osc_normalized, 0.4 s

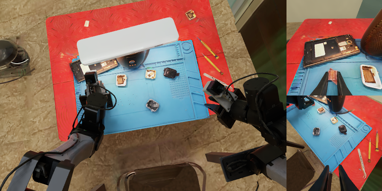R 220 -203 108, 49 42 -76, 65 -76 0, 23. L 398 134 20, 84 -13 -53, -15 -99 0, 20. Camera 140 37 817, 22 -6 -97, -27 -96 0

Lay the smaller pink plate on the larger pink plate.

[0.000, 0.000, 0.000, 0.000, 0.000, 0.000, 0.47, -0.005, 0.004, 0.016, 0.002, -0.003, 0.002, 0.29]
